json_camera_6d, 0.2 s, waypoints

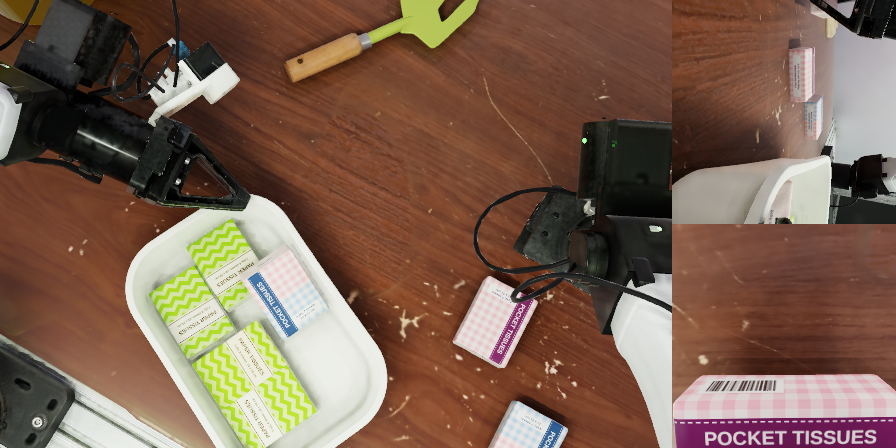R 230 23 733, 17 2 99, 85 51 -15, 61. L -93 -24 705, 88 41 25, 28 -1 -96, 4. Camera 760, 0 -21 -98
{"right": {"position": [0.230, 0.023, 0.733], "rotation": [0.500, -0.863, -0.070, 0.850, 0.505, -0.151], "gripper": 0.061}, "left": {"position": [-0.093, -0.024, 0.705], "rotation": [0.391, -0.912, 0.126, 0.277, -0.015, -0.961], "gripper": 0.004}}

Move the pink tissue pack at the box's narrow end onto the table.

{"right": {"position": [0.224, 0.021, 0.762], "rotation": [0.478, -0.876, -0.065, 0.870, 0.482, -0.107], "gripper": 0.083}, "left": {"position": [-0.096, -0.024, 0.715], "rotation": [0.374, -0.918, 0.134, 0.334, -0.001, -0.943], "gripper": 0.004}}
